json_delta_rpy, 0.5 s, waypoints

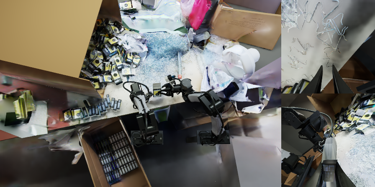R 316 149 112, -10 99 -3, 81 7 -59, 22. L 240 294 24, 0 0 -100, -82 -57 0, 22. Camera -53 281 1437, 26 0 -97, -1 -100 0

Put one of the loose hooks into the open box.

{"right": {"position": {"x": -0.8, "y": 1.0, "z": 1.9}, "rotation": {"roll": 0.3, "pitch": -0.3, "yaw": 0.9}, "grip": 0.22}, "left": {"position": {"x": -1.5, "y": -0.1, "z": -16.9}, "rotation": {"roll": -0.2, "pitch": 0.3, "yaw": -0.3}, "grip": 0.23}}
